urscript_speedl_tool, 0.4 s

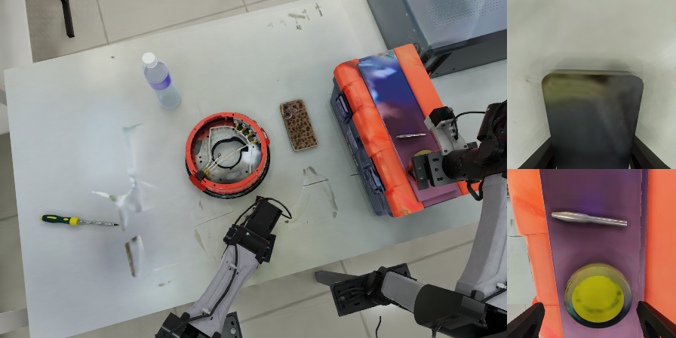R 382 730 195, -7 97 23, 97 1 24, 91. L -5 936 44, 3 100 8, 97 -1 -25, 64. Camera 949, 0 97 25, 100 0 0

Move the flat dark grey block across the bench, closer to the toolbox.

speedl(in_tool([-0.008, -0.001, 0.025, 0.01, -0.02, 0.01]), a=5) # right
rq_move(0) # right
speedl(in_tool([0.001, 0.001, 0.000, 0.00, 0.00, 0.00]), a=5) # left
rq_move(189) # left
